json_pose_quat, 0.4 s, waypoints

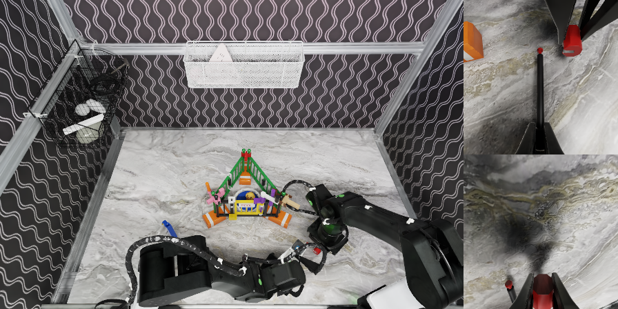R 202 -218 30, -5 -1 -100, -75 -66 4, 19. L 149 -112 19, 51 -51 -69, -71 -71 -1, 11. Camera -125 56 891, 63 1 -78, 0 -100 -1
{"right": {"position": [0.202, -0.218, 0.030], "rotation": [0.015, 0.911, -0.412, -0.018], "gripper": 0.019}, "left": {"position": [0.149, -0.112, 0.019], "rotation": [0.147, 0.849, -0.354, 0.365], "gripper": 0.011}}

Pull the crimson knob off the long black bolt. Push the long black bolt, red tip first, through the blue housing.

{"right": {"position": [0.230, -0.261, 0.079], "rotation": [-0.004, 0.861, -0.509, 0.003], "gripper": 0.007}, "left": {"gripper": 0.001}}
